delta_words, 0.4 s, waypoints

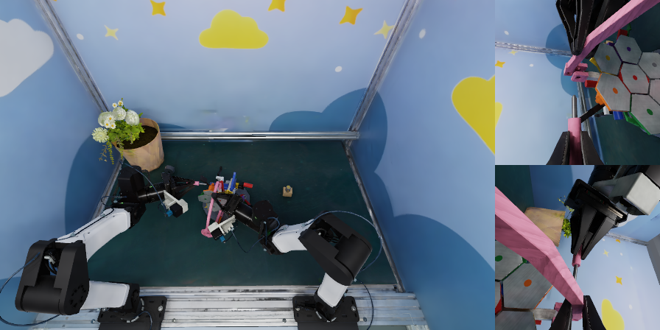R -103 670 414, -85 -8 52, -6 -97 -24, 8. L -189 662 459, 89 17 42, -7 97 -24, 12. Camera 889, 0 77 63, 100 0 0

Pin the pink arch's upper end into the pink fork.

R down 10 tipaway 0 close 8 L right 0 tipaway 0 close 12
